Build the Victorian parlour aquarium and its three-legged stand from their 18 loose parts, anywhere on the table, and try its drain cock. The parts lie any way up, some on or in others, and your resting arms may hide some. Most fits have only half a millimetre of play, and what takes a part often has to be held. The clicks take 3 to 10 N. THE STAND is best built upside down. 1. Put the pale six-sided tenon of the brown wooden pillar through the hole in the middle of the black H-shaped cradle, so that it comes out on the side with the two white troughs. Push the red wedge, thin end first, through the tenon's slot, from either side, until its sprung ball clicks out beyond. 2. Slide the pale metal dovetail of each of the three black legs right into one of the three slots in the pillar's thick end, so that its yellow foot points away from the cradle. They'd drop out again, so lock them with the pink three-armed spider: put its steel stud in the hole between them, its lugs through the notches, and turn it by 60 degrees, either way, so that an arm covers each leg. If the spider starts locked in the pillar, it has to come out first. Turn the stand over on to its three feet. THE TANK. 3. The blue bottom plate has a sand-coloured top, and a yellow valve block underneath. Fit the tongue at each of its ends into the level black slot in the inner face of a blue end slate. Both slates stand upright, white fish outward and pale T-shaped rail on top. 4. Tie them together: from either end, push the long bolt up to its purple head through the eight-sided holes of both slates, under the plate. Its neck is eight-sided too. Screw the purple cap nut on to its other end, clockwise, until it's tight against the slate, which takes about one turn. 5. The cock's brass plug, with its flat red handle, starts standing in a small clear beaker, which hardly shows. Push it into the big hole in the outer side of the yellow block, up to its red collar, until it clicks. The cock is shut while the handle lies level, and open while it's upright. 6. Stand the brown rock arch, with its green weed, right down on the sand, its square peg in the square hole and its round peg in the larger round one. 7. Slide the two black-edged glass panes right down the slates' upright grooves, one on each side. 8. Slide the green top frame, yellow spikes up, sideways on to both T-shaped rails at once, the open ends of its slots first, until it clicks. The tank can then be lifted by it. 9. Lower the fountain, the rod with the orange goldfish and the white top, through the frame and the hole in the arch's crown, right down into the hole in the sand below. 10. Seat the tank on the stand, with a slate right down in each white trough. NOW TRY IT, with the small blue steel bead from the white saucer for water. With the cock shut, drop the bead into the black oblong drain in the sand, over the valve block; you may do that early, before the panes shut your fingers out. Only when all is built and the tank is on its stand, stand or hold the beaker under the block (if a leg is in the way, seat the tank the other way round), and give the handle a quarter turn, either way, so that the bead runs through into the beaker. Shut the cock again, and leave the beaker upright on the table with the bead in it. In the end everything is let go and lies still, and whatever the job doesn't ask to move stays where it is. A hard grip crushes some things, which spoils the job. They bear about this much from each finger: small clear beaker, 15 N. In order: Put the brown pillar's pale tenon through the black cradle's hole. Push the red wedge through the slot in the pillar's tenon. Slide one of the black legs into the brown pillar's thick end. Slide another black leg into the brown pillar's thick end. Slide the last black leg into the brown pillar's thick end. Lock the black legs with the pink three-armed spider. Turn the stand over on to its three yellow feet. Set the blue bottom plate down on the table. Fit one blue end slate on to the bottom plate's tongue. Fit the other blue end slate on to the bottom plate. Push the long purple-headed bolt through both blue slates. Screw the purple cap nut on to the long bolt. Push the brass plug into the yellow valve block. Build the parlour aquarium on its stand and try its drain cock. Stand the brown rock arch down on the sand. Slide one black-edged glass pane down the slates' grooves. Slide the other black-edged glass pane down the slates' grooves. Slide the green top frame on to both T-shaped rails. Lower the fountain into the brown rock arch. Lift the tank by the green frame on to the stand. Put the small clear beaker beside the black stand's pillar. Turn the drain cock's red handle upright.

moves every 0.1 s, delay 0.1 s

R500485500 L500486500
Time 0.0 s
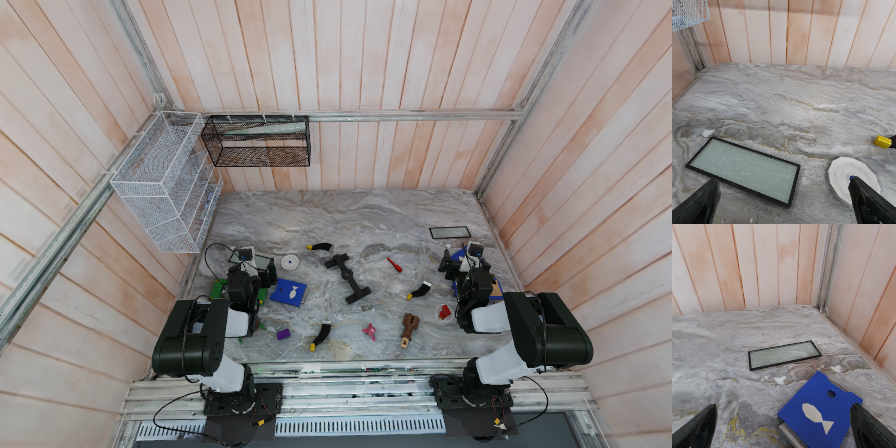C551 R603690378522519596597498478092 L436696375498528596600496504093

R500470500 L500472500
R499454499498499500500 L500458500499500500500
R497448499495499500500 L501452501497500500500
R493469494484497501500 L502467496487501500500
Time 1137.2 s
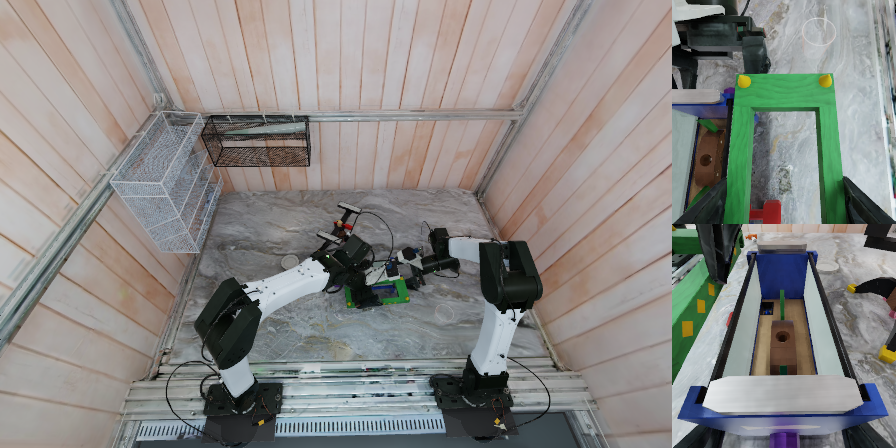C551 R546704365410542494493499600078 L531688343563577505509499400078

hold
hold
hold
hold
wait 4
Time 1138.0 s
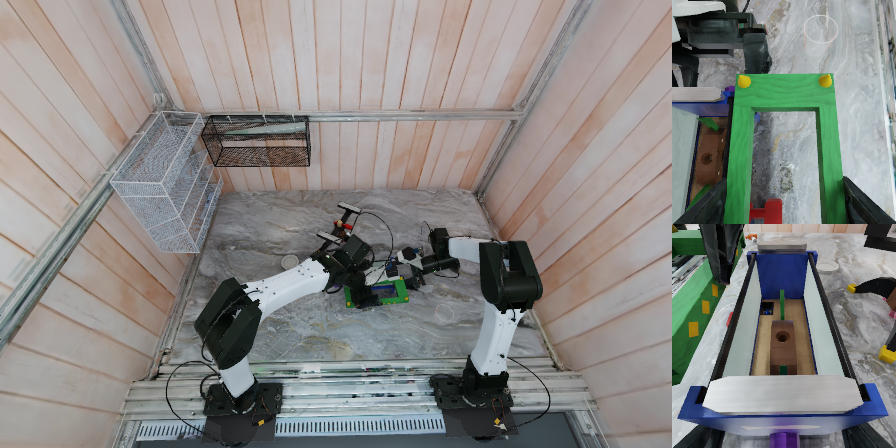C551 R546704365410542494493499600078 L531688344563577506509500400078

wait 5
L500500502
L500499505
L500499506
L501499507
L501501508
L502501507
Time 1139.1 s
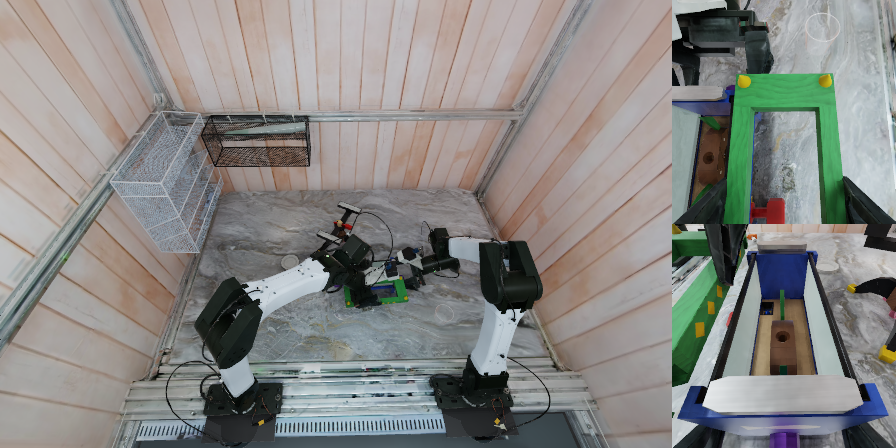C551 R546704365410542494493499600078 L531689344563578506509501400078

L502499506
L502499505
L502499505
L503499505
L503499504
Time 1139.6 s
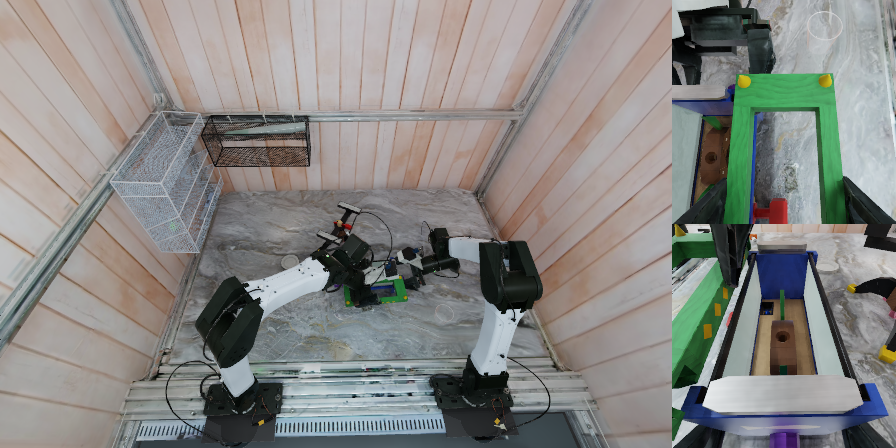C551 R546704365410542494493499600078 L531689345563577507509501400078

L502499503
hold
hold
hold
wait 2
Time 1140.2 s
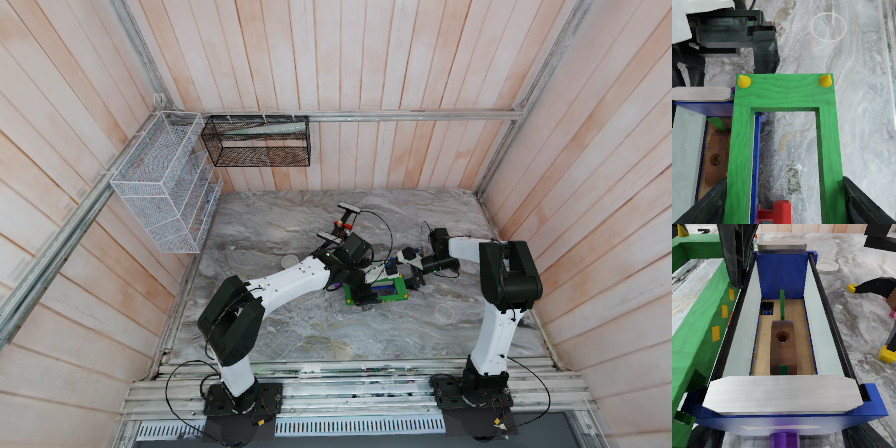C551 R546704365410542494493499600078 L531689346563577507509501400078

hold
L500499498
L500499498
L500500498
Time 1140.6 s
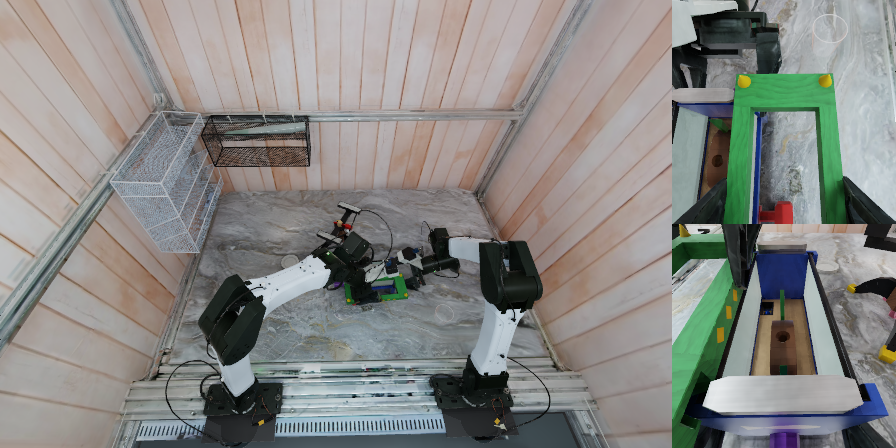C551 R546704365410542494493499600078 L531689347563577507509501400078

L500500498
hold
hold
L500500500
L499500501
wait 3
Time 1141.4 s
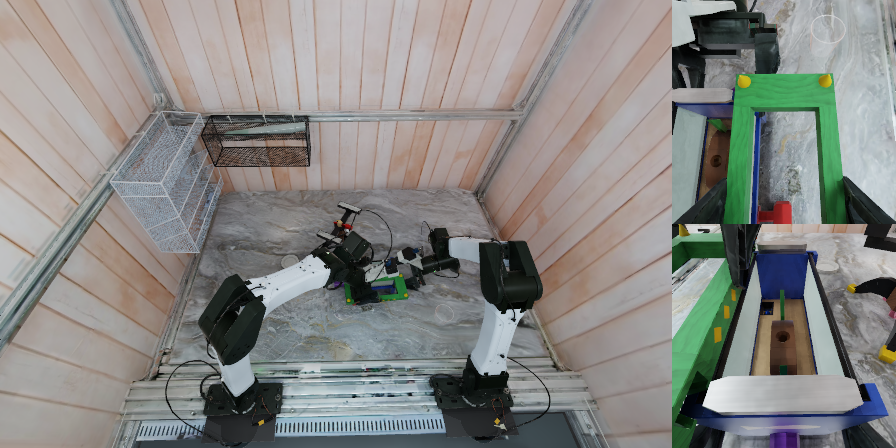C551 R546704365410542494493499600078 L531689346564577506509500400078

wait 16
L500501502
L500501504
L499501506
L499501507
L499501506
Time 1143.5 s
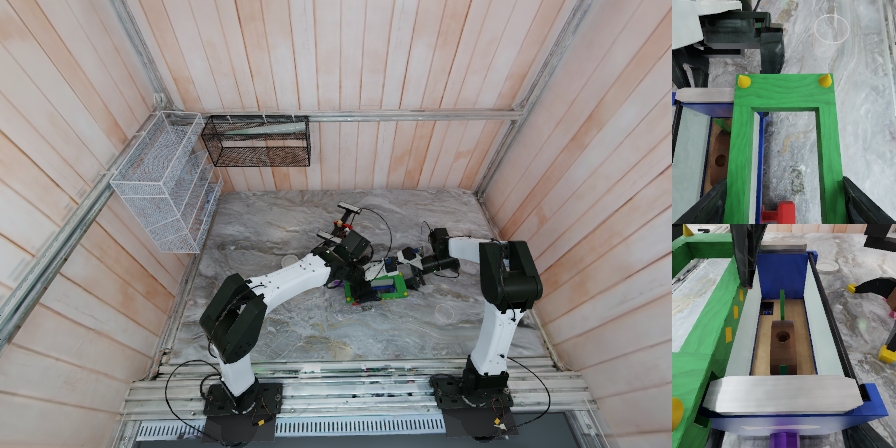C551 R546704365410542494493499600078 L531689348563577506510500400078

L499500505
L500500504
L500500505
L500500504
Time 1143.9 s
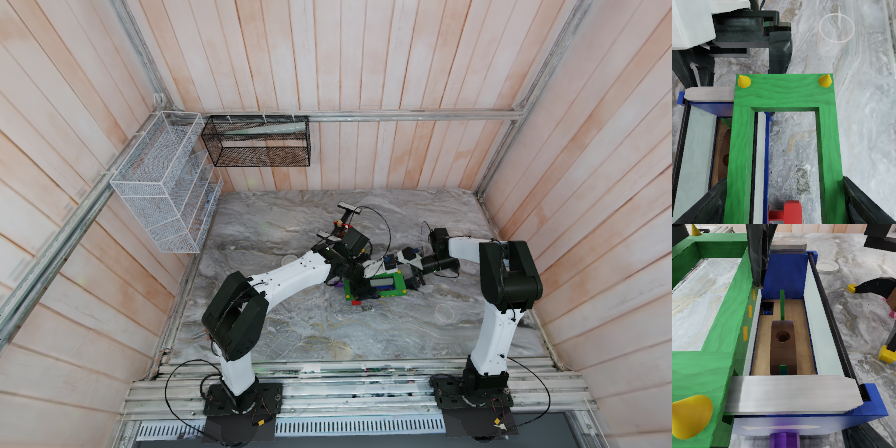C551 R546704365410542494493499600078 L531689350563577505509500400078

L500501504
L500501503
L500501503
L500501503
L500501503
L500501503
L500501503
L500501503
L500501503
L500501503
L501501503
L500501503
L500501507
L500500511
L499500515
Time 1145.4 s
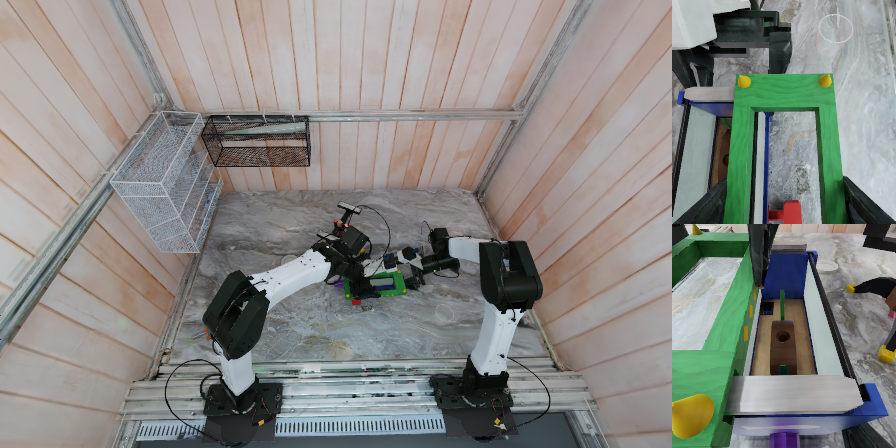C551 R546704365409542494493499600078 L531689350563577504509499400078

L499500518
L499500514
L499500508
L499500506
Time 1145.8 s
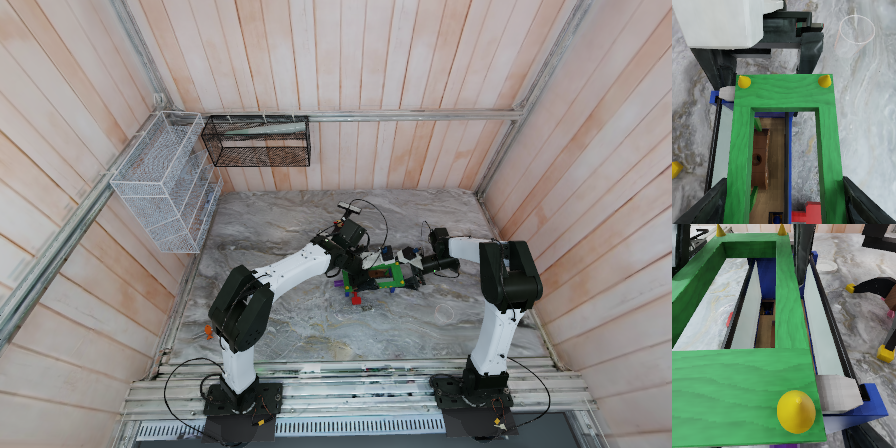C551 R546704365409542494493499600078 L530689357564577507510501401078

L499500507
L499500508
L499500508
L499500508
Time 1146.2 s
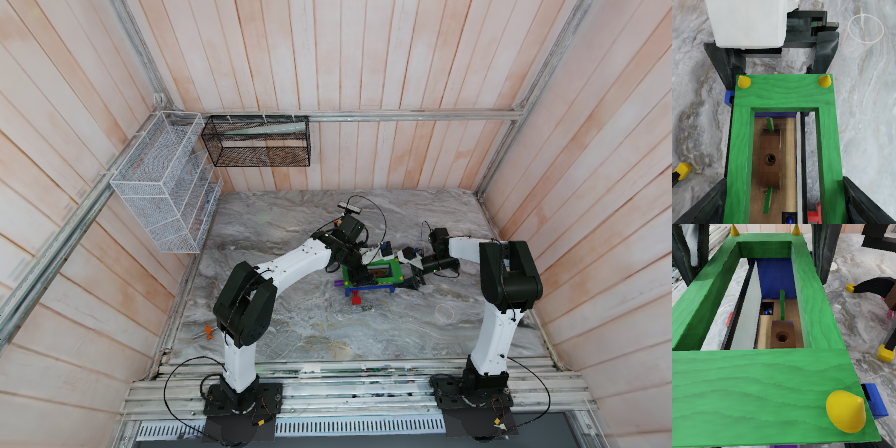C551 R546704365409542494493499600078 L530689361564577507509501400078

L499500507
L500500505
L500500504
L500500504
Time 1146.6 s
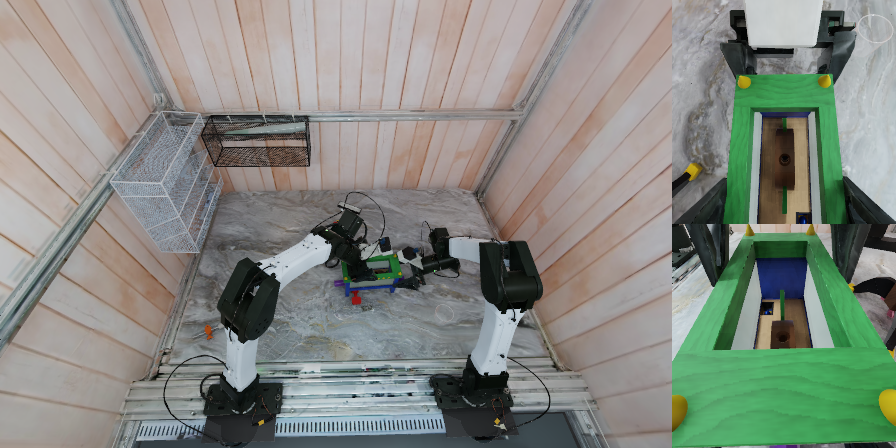C551 R546704365409542494493499600078 L529689364564577506509501400078

L499500506
L499500505
L499500505
L499500504
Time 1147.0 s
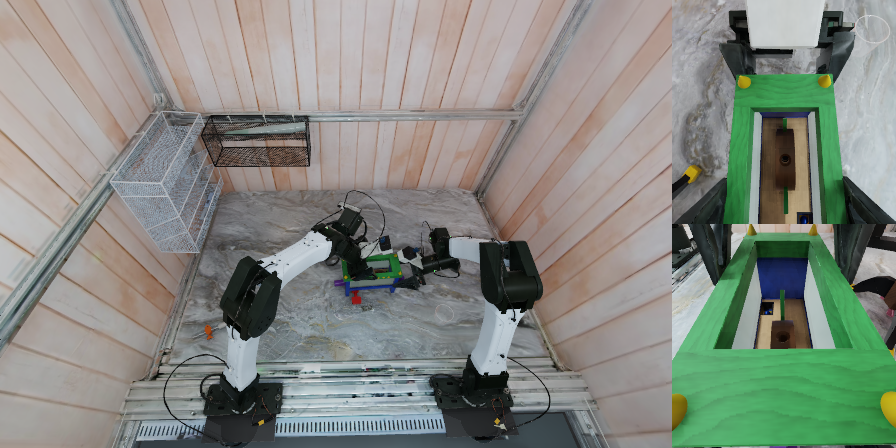C551 R546704366409542494494500600078 L530689364564577504508499400078

L499500504
L499500504
L499500504
L499500504
L499500504
L499500504
L499500504
